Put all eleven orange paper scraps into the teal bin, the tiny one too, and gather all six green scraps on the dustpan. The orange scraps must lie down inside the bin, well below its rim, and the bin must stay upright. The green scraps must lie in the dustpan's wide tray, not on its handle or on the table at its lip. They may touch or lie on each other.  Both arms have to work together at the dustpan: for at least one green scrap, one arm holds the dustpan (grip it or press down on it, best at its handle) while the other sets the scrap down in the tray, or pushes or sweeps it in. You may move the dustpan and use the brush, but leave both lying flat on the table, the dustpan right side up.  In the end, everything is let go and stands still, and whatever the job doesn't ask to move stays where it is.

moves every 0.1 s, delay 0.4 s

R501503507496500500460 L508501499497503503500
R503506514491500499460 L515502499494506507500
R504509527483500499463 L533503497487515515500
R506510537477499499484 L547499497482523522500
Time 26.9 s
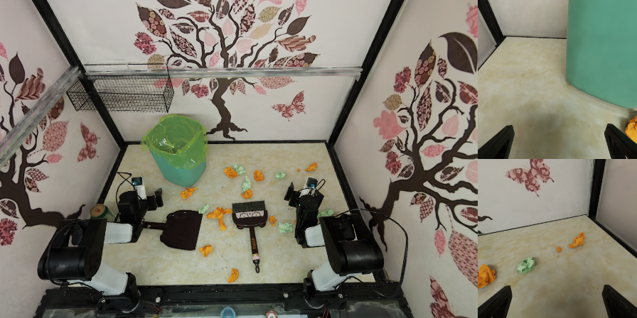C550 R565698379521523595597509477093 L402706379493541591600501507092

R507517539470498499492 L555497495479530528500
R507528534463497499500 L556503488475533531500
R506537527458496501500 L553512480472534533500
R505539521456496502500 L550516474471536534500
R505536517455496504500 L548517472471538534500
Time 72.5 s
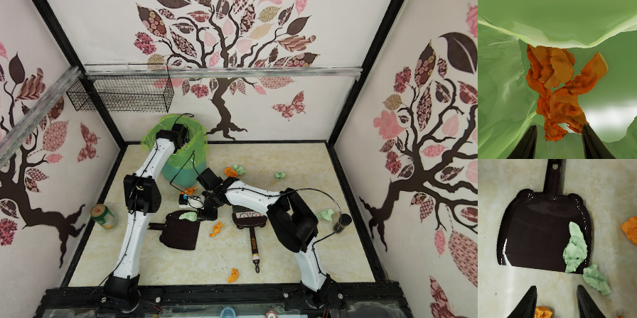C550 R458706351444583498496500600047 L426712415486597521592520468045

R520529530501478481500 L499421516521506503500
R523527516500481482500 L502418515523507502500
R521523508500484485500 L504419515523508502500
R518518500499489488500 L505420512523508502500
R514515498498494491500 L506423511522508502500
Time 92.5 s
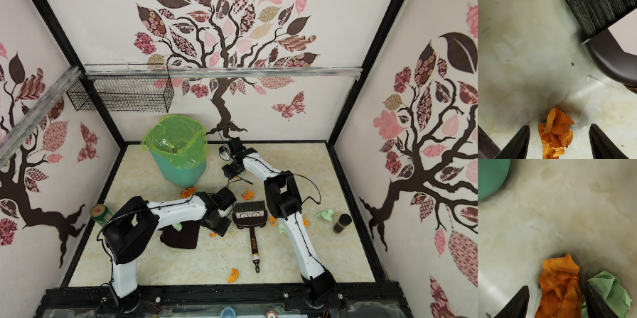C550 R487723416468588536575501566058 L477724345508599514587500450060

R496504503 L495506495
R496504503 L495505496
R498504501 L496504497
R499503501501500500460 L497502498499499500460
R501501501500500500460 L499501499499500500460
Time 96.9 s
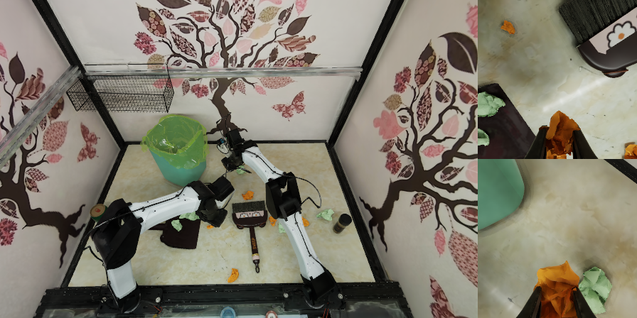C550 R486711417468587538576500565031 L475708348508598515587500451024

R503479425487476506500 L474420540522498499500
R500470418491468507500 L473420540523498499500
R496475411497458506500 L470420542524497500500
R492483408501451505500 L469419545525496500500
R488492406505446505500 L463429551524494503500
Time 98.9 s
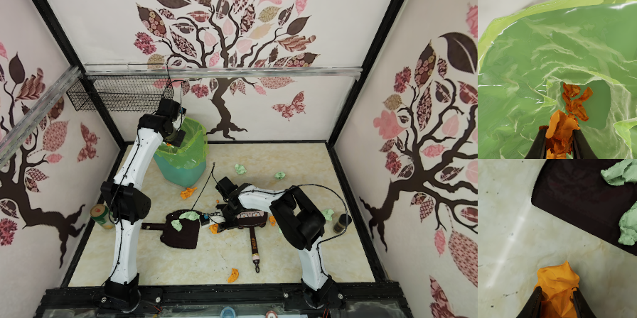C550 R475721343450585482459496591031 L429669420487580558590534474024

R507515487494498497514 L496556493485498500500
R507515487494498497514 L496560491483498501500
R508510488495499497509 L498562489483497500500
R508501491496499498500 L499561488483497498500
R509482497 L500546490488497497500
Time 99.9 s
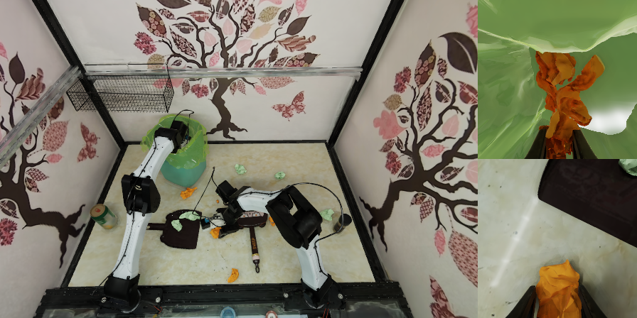C550 R477724340452585477458501591044 L425708416484596525591524465024

R532473479 L500509498498498500514
R527482482 L500509498498498500500
R516488491 L499509498
R510491496 L499508498
R506491499 L500506499
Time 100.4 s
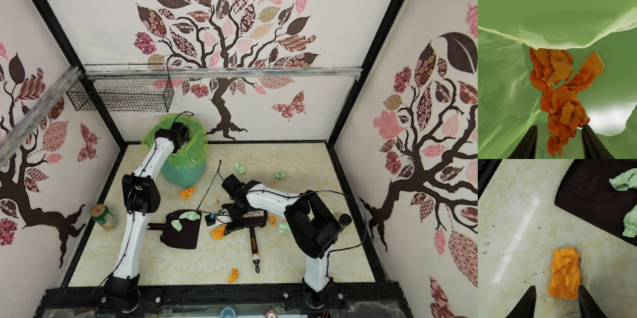C550 R484711337451585479458498591044 L426710416486596523591522465044

R505491500 L500504499
R505491500
R504492500
R502495499 L500497500
R501499499 L500497500
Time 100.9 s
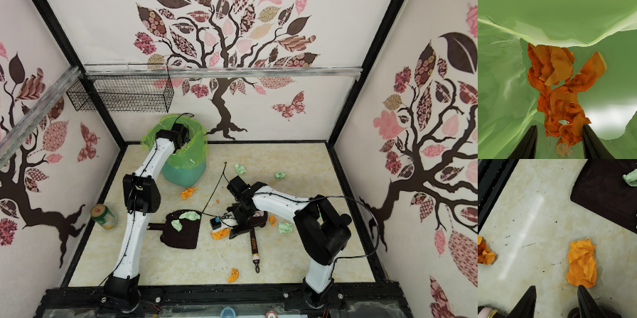C550 R488709334453585477457500590044 L426712415486597521592521466044

L500497500
L500498500
L500498500
L500497501
L500497501
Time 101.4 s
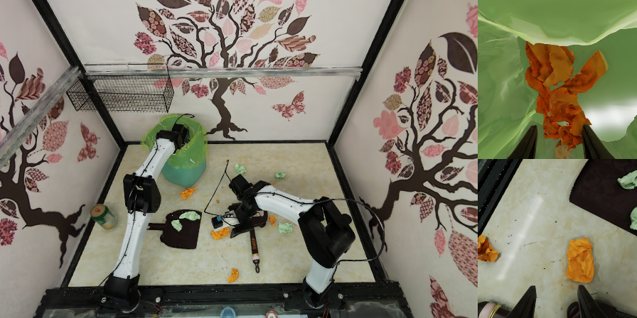C550 R489707334451585478457499591044 L426713415485597520592521466044

L500496501
R501501508500504499531 L500489503503500501500
R502502516499509497531 L499482505505501501500
R505504539499522494517 L499466508509501502500
R506506559500533490500 L499450511513502503500
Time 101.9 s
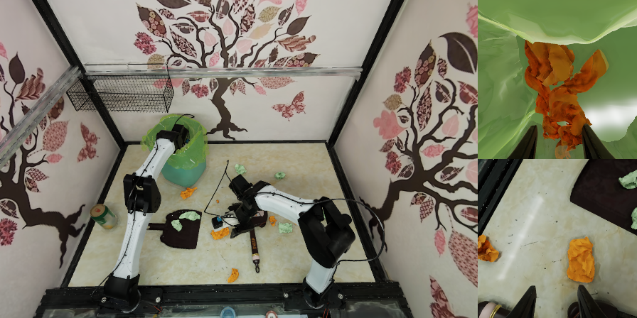C550 R489707334452585478457499590044 L426713415485597520592521466044

R508509581501544488500 L501434514518502502500
R510511592502551488500 L503422515521503501500
R512511598503555490500 L505417515523503500500
R513510601504558492500 L506420515523503500500
R513508603506559496500 L508426513522503500500
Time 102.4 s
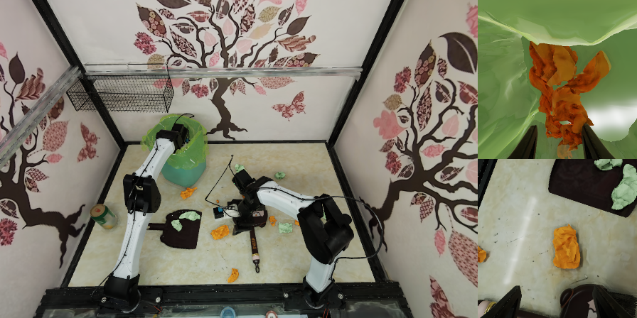C550 R491707344451586486476502597074 L425711416484596522592523467044

R514506604507559499500 L510429511522503500500
R515504603509559502500 L509427509522504500500
R515502602511559505500 L508423507522505500500
R514500592512553507500 L506420501522504498500
R512498583513547509500 L506418497523502496500
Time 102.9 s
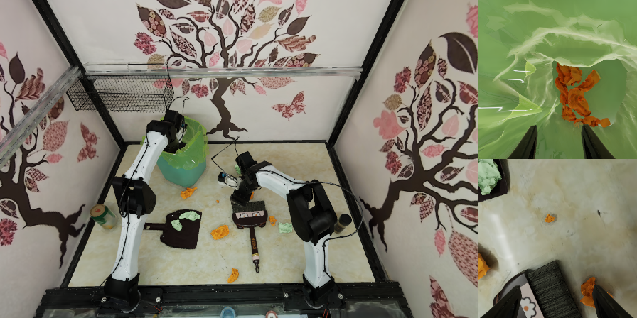C550 R495711377461591515539502592074 L426688419485590541591529471044

R510496564512536508500 L512418482521497491526
R507495551512528506500 L519421471519493486526
R504494535510519504500 L528434457515489483514
R501493528509512502500 L533448448510486481500
R500494523508508501500 L535469442504487484500
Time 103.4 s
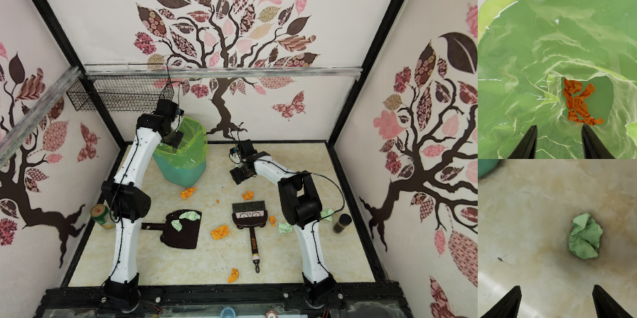C550 R500714407474588541585500553074 L427667419488581558591532475050

R500494521508506501500 L534482439501488487500
R500495519507506500500 L532503434495491492500
R500496519507505500500 L532515432491493496500
R500496516506504500500 L531525434489495497500
R500497511505503500500 L530532436488496498500
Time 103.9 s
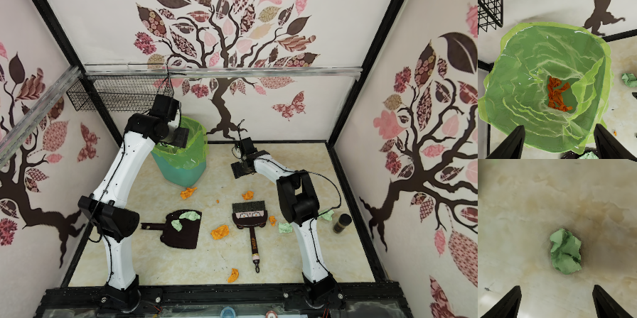C550 R501713413477585547592502540074 L440649399495576565597518487070

R500497506503501500500 L528538436486497498500
R499498503 L529538437487497498500
L530538438487497498500
L531540438486498497500
L532541437486498496500
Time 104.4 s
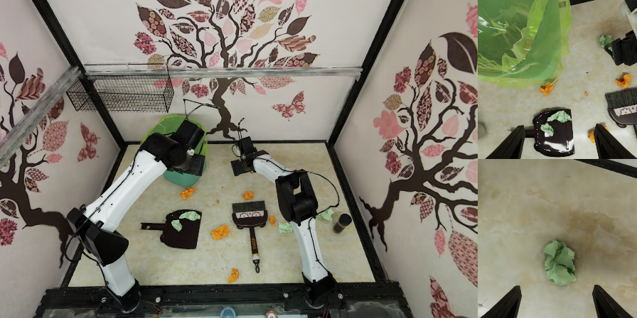C550 R502713417480583553593500536074 L455660372496587550598513486070

L532542436486498496500
L535541436487497495500
L537541437487497494500
L537543438487496494500
L537546438486496495500
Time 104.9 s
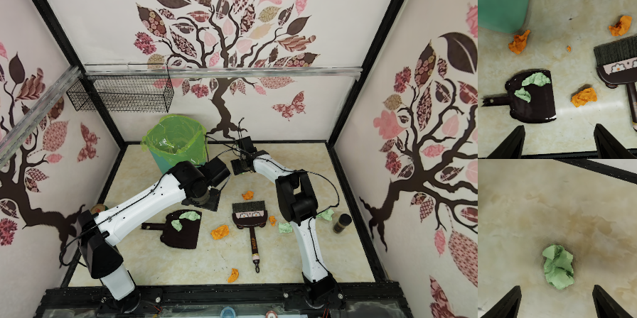C550 R502712418480582554594500535074 L467679346493595531597513481070

L537549438486495496500
L537551437486495497500
L532545444487494497500
L528539451489494496500
L520527466492494497500
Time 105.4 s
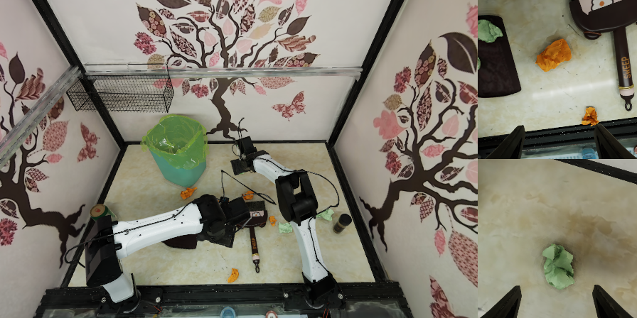C550 R502712418480582554594500535074 L481695321497599516597507478070

L513520475493495498500
L506513486495497499500
L501509491497498501500
L497508494497499502500
L497507494498499503500
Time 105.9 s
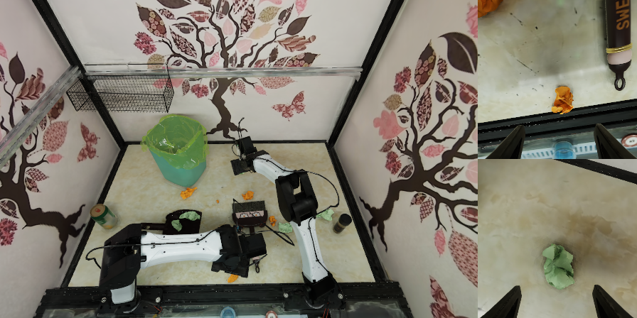C550 R502712418480582554594500535074 L492710302501600504598500481070

L496507494498500503500
L496507494498500503500
L496505495498500502500
L496504496
L497502498
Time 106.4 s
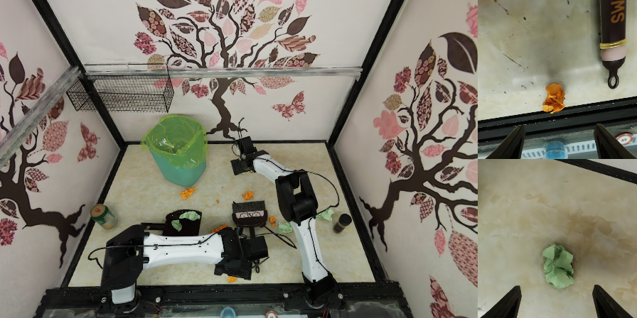C550 R502712418480582554594500535074 L494711301503600502599497483070

hold
hold
hold
R501502502500495500500 L500506502500500501488
R501505504500489500500 L500512504500500501488
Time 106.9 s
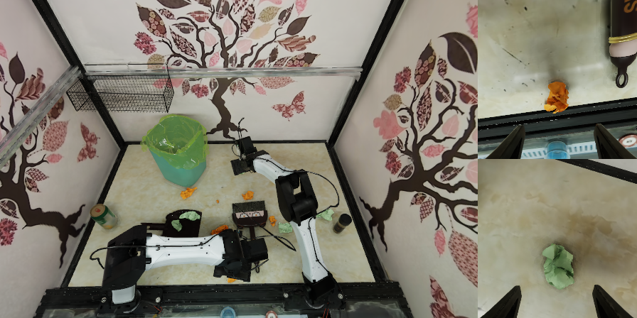C550 R502713417480582554594500535074 L493712299501600500599499484070

R499517508500486500500 L500523505500500501493
R498528512500484500500 L500531505
R496533513500488501500 L502530504
R493531512501492501500 L506526504500501497500
R492518510502495502500 L508517505501501496500
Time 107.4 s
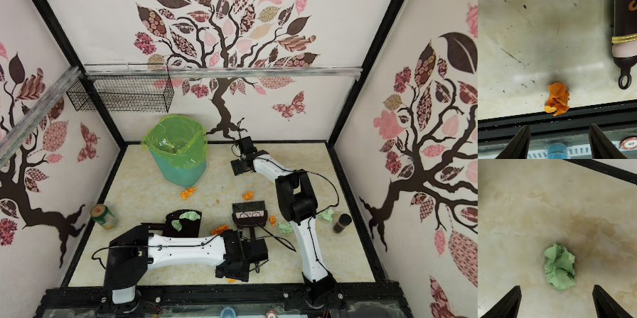C550 R501713418478582552592499540074 L493714299500600500599500484059

R492506510504497503500 L508510505501501496500
R494501507503498503500 L507505505501501497500
R496501504502499502500 L505502504
R497501502501499502484 L503501504500501499488
R497501502501499502484 L502501504500501499488
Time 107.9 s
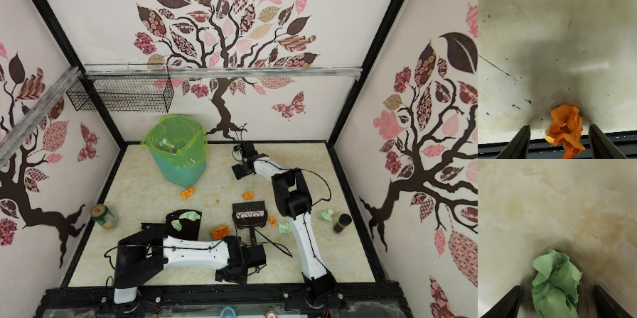C550 R501726421474584548587499550074 L492725299498600500599502484059

R497501502501499501491 L501501503500501499493
R498501502 L501500504
R498501501 L501500503
L500500502
R499501500500500501460 L500500501500500500460
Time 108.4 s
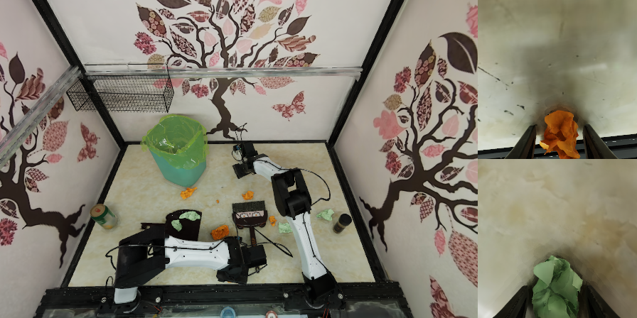C550 R500726422472583549586499550059 L493726299500600500599500484047

R500501499500500501460 L500500500500500500460
R500501499500500500460 L500500500500500500474
R501501499499500500466 L500500500500500500480
R501502498499500500466 L500500500500500500480
R501502498499500500466 L500500500500500500480
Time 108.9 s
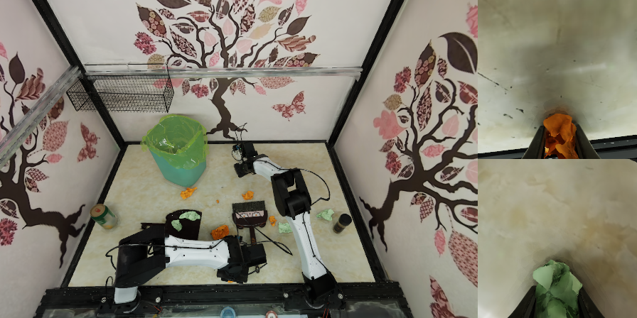C550 R500726423471582550586499551038 L493726300501600500599499483024

R501494498 L500493500
R501487498 L499486500
R501473498 L499471500
R501458499 L500457500
R501452499 L503452500
R501448500 L501453500
R501456499 L498466500
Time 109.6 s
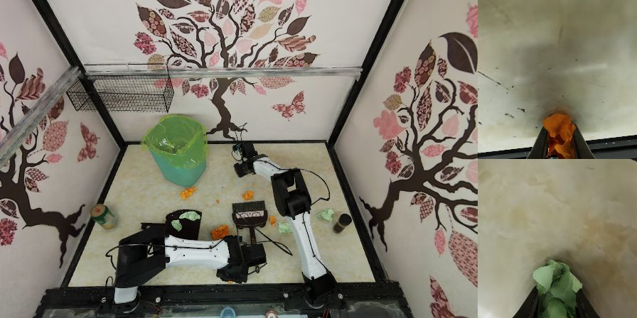C550 R500726423471582549586500551035 L493726300499600500599500483021

R501461500503500501490 L496478499
R500464501504500501490 L497485500
R500466502504500501490 L499486500
R500465503505500502490 L501486500
R499464504505501502490 L502486500
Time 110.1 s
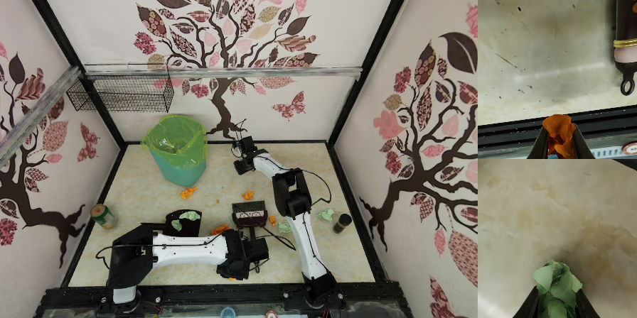C550 R500721422472584546586500551035 L494715300500600499599500483021

R499467504505500502490 L502486501
R499476504504500501490 L503489501
R500490501 L502494501
R501504499
R502510497
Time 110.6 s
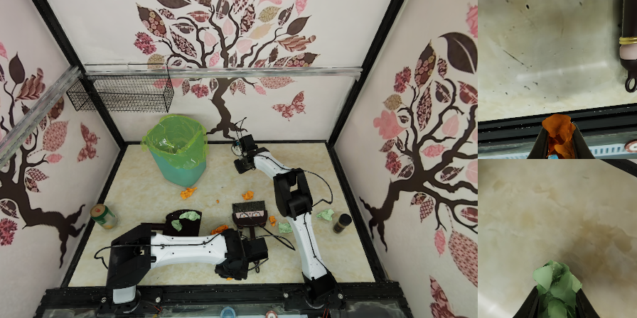C550 R500716422472584547586500551035 L492714300499600499599501483021

R501509498
R501509499
R501508499
R501508499
R501508499
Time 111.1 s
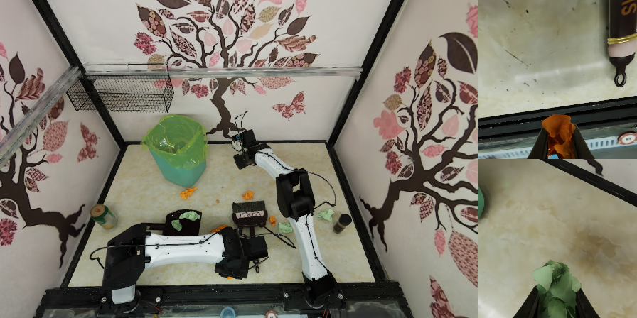C550 R500710423471582550586500551035 L493711300501600500599499483021

R501508499
R501508499
R501508499
R501507500499501500504 L498497506502498500504
R501506500 L495493511503496501500
R500505501 L488481528506491500500
R500504501 L482468541509487500500
R500503501 L474455555512482499500
R500502501 L470447561515479498500
L467445563516477498500
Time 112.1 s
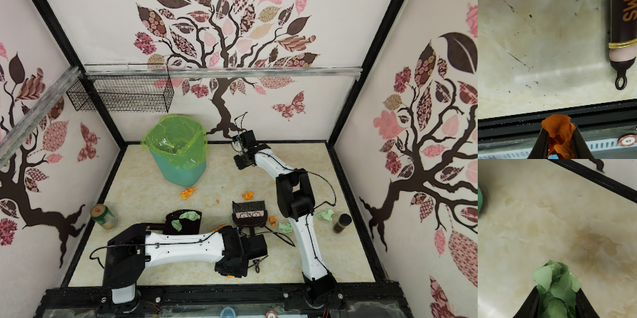C550 R500711422471582549586500551035 L493711302500600500599500485020

L465447562516476498500
L465448562516476498500
L464448562517476497500
R496498493 L465447561518476495500
R492496486499501500500 L465446561519476494500
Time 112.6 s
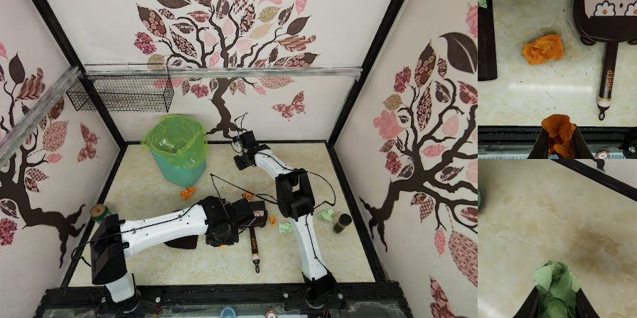C550 R500712422471582549586500551035 L484694325503599515600496509020

R480491465497503499500 L466444561520476492500
R469478450498504500500 L467444562520476491500
R455464434500504501500 L467445562521476490500
R448452429503504503500 L468446563521476490500
R450452430506504503500 L469452566520477490500
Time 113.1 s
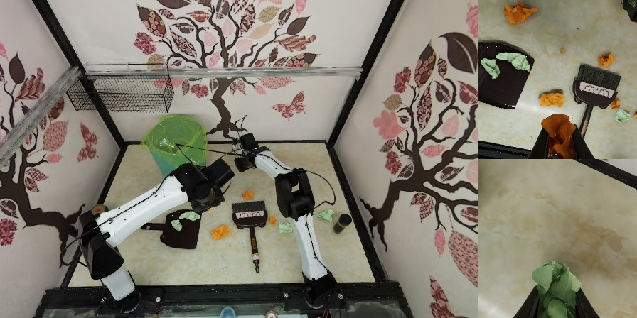C550 R501716420473584547587500549035 L472675350502594535591484537020

R455460431507505503500 L471456569520477489500
R458469431507505503500 L469465573519478489500
R458473430508504503500 L468470576519478489500
R456473431509502505500 L468484576516480490500
R455472432511501507500 L470496574513482491500
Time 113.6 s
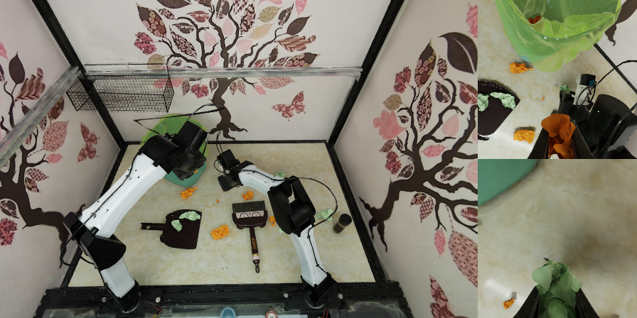C550 R483713391476588542587500549034 L457652374500581558573460556020

R455475437512501509500 L473514570508486493500
R455479441512501510500 L477525567505488493500
R460490458511502510500 L482537560502492495500
R465499473510503510500 L488545553499495496500
R474513496508504508500 L494549541496500500500
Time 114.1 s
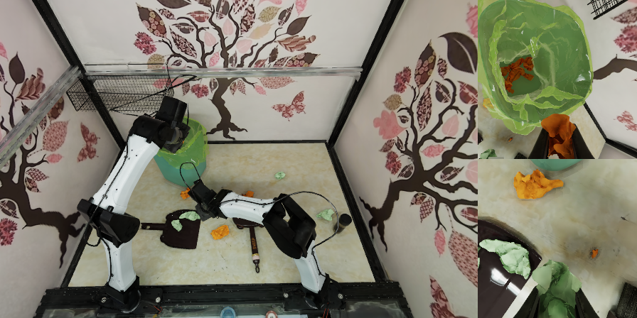C550 R464711359474585545585497553034 L442646401490572569551445566020

R483529512505505504500 L499549534495504503500
R490532517504504502500 L500548523491512510500
R492526517503503502500 L501546518490518515500
R493511515504502503500 L500544515487528521500
R493502513504502503500 L499547511484535524500
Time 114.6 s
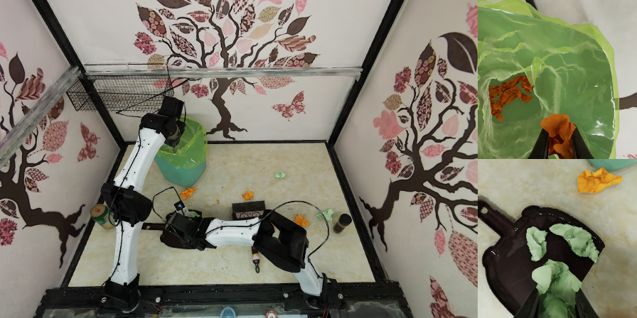C550 R448714342465578552583500556034 L432664419483577562543449575020

R495496509503501502500 L498550508482540525500
R497496507503501501500 L498552505480544524500
R498495506 L499554500480541518500
R499495506 L501557497479538513500
R499495505502500500514 L503558493480531507500
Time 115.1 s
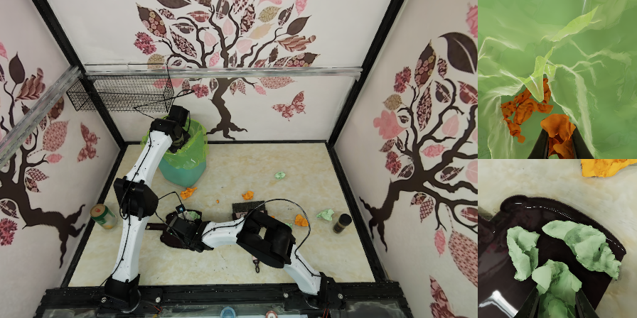C550 R446725345466577553584500554034 L431682423481583552570474567020

R499495505502500500514 L505558490481525502500
R500492503502501500510 L507546490485518499500
R501488501 L507537491488513498500
R502476496 L506526495492508498500
R504464491 L505519498495505498500
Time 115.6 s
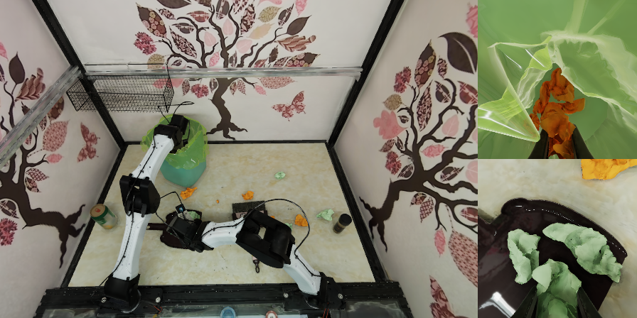C550 R446725346465577554584501554042 L428700422485591538595502532020

R511454485 L503513500498503499523
R518445482 L503508502500502499523
R526447477 L502507503500501499514
R535459474 L503504505
R533475477 L503502505
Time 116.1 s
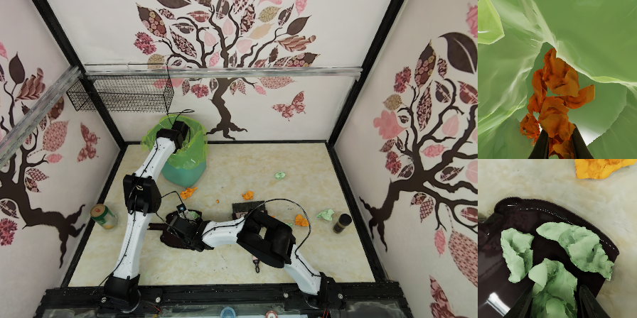C550 R448724346468577555585498553047 L429709419490596528598505520023

R527484482 L502503505
R516488488 L501505503
R510490490 L501505502
R506490492 L500504501
R504490492
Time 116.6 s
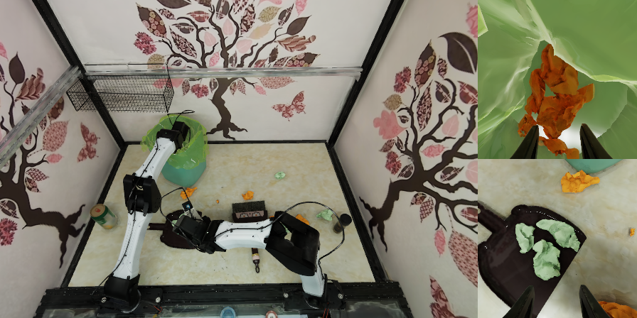C550 R456709340466575556585500553047 L430710419491596527598504518041

R504490492
R504490492
R503490494
R502494497
R502498499
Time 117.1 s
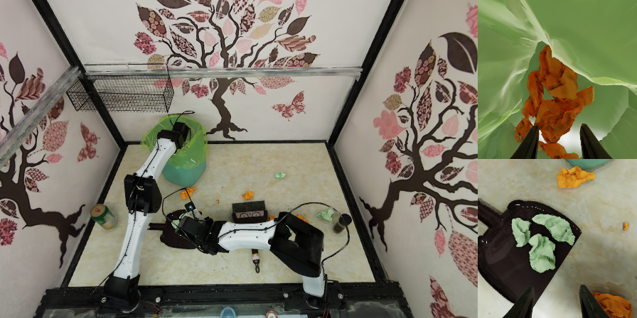C550 R459708339467576556585499552047 L430711419491596527598504518041

R502502500
R501502500
hold
hold
hold
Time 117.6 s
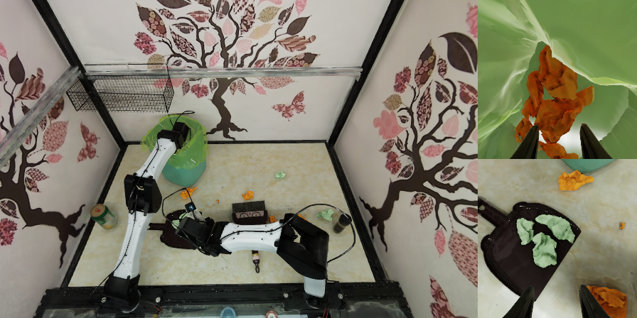C550 R459706338466575556585500552047 L430711419491596527598504518041

R506501501499496497523 L499492502503498501500
R513502502498493494523 L499484505506496502500
R533505503496484488513 L498468510511491502500
R549506504494476483500 L498453512516487502500
R567508505491468481500 L499438513521478498500
R573509502489461480500 L501427513525472495500
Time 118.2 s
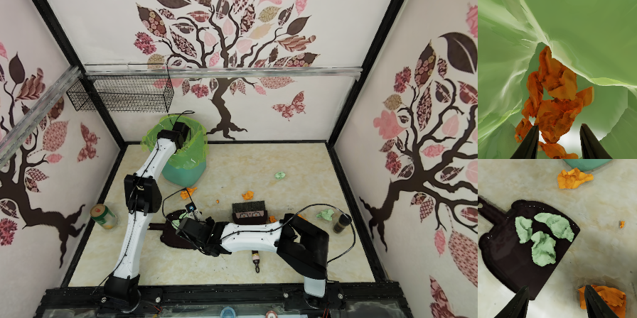C550 R460706337466576555585499553063 L430711420491596528598504518041

R575512497488458483500 L504421509527463488500
R575514493487457486500 L506420505528458483500
R574514491487458491500 L506422502528455477500
R573512490487460496500 L505424499527455473500
R572510489489464501500 L506423497526464475500
